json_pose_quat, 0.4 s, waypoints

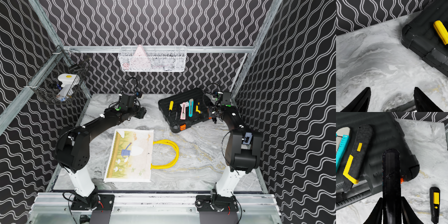R 481 -344 134, 63 2 -78, 7 -100 4, 25. L 481 107 152, 69 -28 -67, -38 -92 0, 59. Camera -120 -68 882, 62 1 -78, 1 -100 0
{"right": {"position": [0.481, -0.344, 0.134], "rotation": [0.005, 0.943, 0.040, 0.332], "gripper": 0.025}, "left": {"position": [0.481, 0.107, 0.152], "rotation": [0.077, 0.897, -0.178, 0.398], "gripper": 0.059}}

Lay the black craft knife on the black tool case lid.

{"right": {"position": [0.559, -0.319, 0.110], "rotation": [0.024, 0.960, -0.086, 0.265], "gripper": 0.000}, "left": {"rotation": [0.076, 0.897, -0.178, 0.398], "gripper": 0.060}}
